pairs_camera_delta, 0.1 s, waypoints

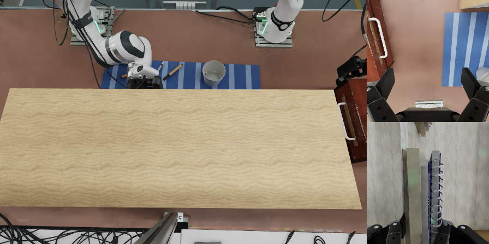R -172 16 767, 0 95 -32, -1 -32 -95, 45. L 480 -106 620, 0 36 93, -100 -7 2, 88. Camera 1034, -1 -32 -95

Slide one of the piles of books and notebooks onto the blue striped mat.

R: position x=-1 y=-15 z=-10 rotation rx=-0.2 ry=-0.3 rz=+0.4 grip=-40
